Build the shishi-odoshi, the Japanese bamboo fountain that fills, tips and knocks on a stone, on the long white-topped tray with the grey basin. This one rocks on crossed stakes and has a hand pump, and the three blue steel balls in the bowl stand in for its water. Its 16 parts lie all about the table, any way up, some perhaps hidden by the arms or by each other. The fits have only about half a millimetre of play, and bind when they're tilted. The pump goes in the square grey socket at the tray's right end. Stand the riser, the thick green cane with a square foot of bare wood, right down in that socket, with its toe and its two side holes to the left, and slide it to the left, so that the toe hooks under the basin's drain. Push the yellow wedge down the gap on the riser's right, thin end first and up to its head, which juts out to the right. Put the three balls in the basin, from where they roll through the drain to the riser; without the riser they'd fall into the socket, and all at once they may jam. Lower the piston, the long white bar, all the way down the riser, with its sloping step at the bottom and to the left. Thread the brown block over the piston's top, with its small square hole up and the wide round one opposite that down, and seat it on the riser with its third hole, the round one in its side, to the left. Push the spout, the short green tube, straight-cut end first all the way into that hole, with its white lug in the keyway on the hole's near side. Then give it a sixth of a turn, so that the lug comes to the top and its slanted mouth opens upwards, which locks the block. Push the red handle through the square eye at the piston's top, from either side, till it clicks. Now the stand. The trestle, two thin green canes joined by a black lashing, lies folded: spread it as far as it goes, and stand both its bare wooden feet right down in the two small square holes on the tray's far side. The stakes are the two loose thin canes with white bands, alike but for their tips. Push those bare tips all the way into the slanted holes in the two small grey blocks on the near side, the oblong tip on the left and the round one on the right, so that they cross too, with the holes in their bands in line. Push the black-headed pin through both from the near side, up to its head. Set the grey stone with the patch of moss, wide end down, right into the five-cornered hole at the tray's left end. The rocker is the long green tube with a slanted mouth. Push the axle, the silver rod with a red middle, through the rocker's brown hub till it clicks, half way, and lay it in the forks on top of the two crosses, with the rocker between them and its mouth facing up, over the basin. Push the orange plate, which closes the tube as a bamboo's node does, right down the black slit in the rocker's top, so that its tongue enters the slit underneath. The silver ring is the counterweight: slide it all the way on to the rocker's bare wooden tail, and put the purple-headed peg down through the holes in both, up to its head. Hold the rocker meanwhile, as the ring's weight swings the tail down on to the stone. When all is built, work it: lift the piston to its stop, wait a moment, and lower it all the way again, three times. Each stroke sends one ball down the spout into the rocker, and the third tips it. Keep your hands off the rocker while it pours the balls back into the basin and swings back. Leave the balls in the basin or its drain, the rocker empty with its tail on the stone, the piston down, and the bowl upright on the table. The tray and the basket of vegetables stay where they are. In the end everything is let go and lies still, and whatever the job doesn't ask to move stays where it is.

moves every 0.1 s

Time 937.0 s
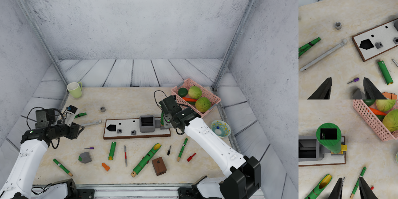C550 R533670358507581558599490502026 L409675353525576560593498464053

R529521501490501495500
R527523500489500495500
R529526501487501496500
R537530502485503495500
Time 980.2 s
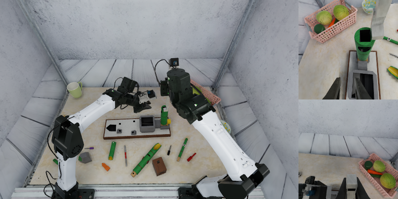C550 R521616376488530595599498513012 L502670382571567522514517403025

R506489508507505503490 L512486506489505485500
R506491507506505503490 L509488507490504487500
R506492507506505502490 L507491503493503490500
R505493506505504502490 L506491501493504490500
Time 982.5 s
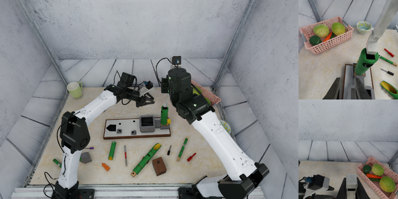C550 R523613379492524597600500508012 L507665388585552509511497401025

L499502500
L499502500
L499502500
R497501500
R495503500
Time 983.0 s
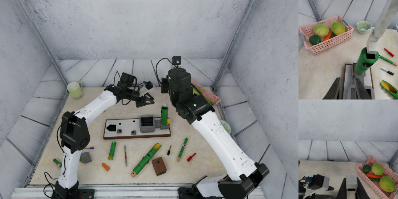C550 R523613378492524597600500508012 L507666388585552508512497401025

R494504499499499499490
R494505500
R494505500
R496505501
R497505501
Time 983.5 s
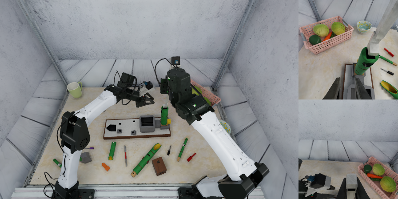C550 R522613378491524597600500509012 L507666388585552508512497401025

R498505501
R498506501
R498507502
R499508502
R500506502
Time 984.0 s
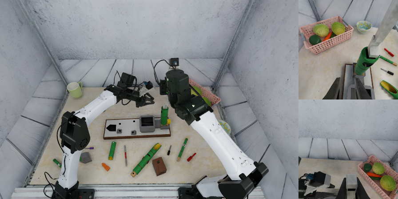C550 R521616378492526596600499509012 L507666388585552508512497401025

R500504501
R500502501
R500502500
R500497499
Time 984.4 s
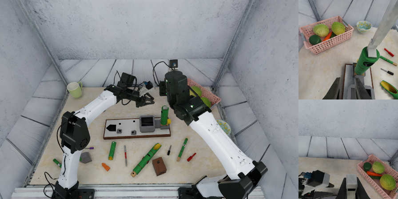C550 R521618379492527596600498509012 L507666388585552508512497401025

R500496499
R500497499501501501490
R500498499
R500498499501500500490
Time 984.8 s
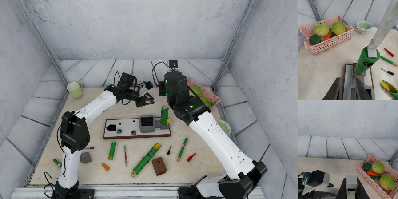C550 R521618379493527596600498508012 L507666388585552509512497401025

R500498500
R500498500
R500497499
R500497499
R500497500
R500498499
R501498500
R501498500
R501498499
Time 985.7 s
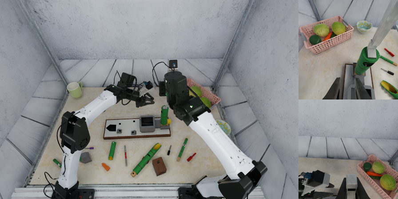C550 R521618379493527596600498508012 L507666388585552509512497401025

R501498499
R501498499
R501498499
R501498499
R501500499
R500504499499500499490
R500508500
R500511500
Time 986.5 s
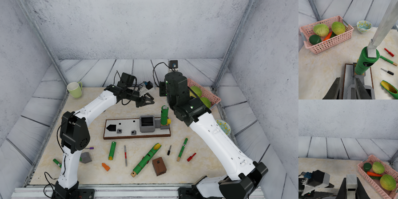C550 R521619378492526596600498508012 L507666388585552509512497401025

R500514500
R500513500
R500513500
R501514500
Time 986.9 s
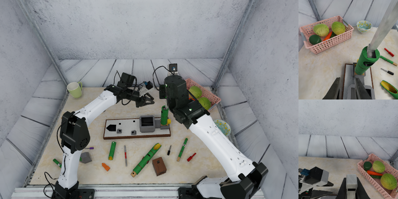C550 R521622378493526596600498508012 L507666388585552509512497401025

R501515500
R501516501
R500515501
R500515501
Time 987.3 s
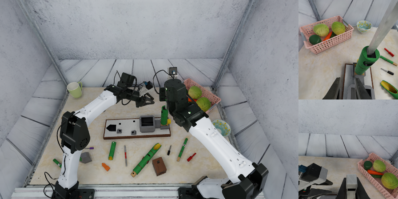C550 R522626378493526596600498508012 L507666388585552509512497401025

R500519501
R500523501
R500529501
R500534501
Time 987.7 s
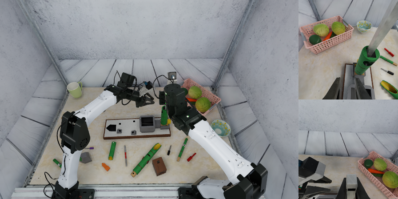C550 R522632378493525596600498508012 L507666388585552509512497401025

R500537501
R499538501
R499538502
R500536502
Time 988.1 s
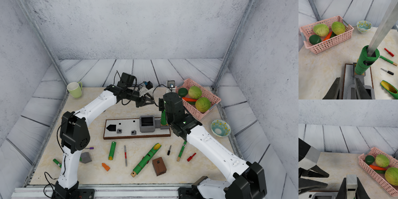C550 R522644378493526596600498508012 L507666388585552509512497401025

R500535501
R501534501
R501535501
R502535501
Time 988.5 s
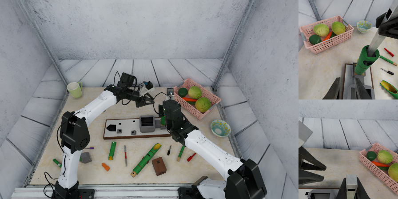C550 R522655378492526596600498508012 L507666388585552509512497401025

R501535502
R500535503
R500527503
R499525504497500498490
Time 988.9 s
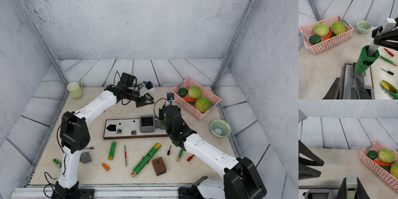C550 R522659377492522597600499509012 L507666388585552509512497401025

R498530503495500498490
R498534502493500497490
R498539501491500496490
R499540501489500495490
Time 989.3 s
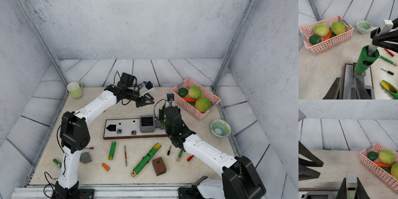C550 R522661378492521598600499508012 L507666388585552509512497401025

R499539500489500495490
R500531499490500496490
R501528498491500496490
R501519499493500497490
R500511501496500499490
R500512500495500499490
R500512500495500499490
R500512500495500499490
R500512500495500499490
R500512500495500499490
R499512500495500499490
R499511500496500499490
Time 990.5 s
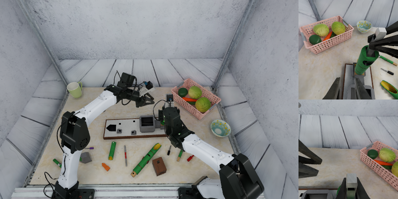C550 R522663378493522597600499508012 L507666388585552509512497401025

R499511500496500499490
R500511500496500498490
R500509500496500498490
R500508499497500498490
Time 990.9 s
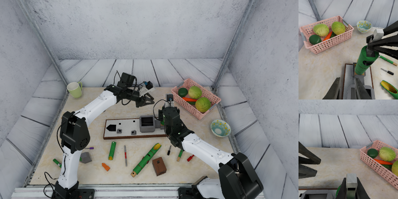C550 R522663379493523597600499507012 L507666388585552509512497401025

R500508499497500498490
R500507498497500498490
R500506499
R500506499
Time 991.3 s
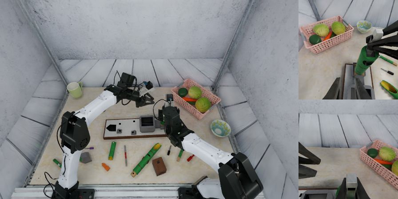C550 R522663379494523597600499507012 L507666388585552509512497401025

R500505499
R500505499
R500505499
R500505499
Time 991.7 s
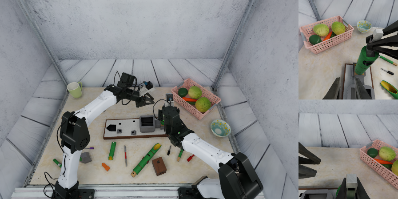C550 R522664379494524597600499507012 L507666388585552509512497401025

R500505499
R500505499
R500505499
R500505499
R500504499
R500504499
R500504499
R500504499
R500503499
R501503499
R501502499
